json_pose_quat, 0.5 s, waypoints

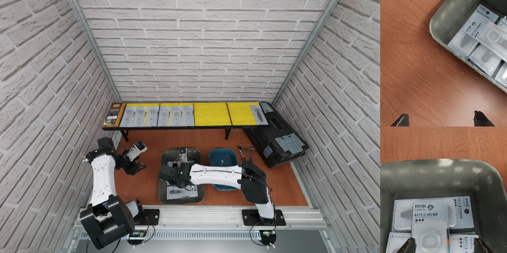R 227 88 117, 70 -2 -71, 1 -100 3, 60. L 223 308 161, 37 -45 -81, -76 -65 1, 59. Camera -124 61 886, 63 -1 -78, 0 -100 1
{"right": {"position": [0.227, 0.088, 0.117], "rotation": [0.013, 0.926, 0.008, 0.378], "gripper": 0.060}, "left": {"position": [0.223, 0.308, 0.161], "rotation": [0.134, 0.864, -0.399, 0.275], "gripper": 0.059}}

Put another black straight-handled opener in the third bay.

{"right": {"position": [0.205, 0.104, 0.083], "rotation": [0.003, 0.935, 0.022, 0.354], "gripper": 0.059}, "left": {"rotation": [0.133, 0.865, -0.399, 0.275]}}
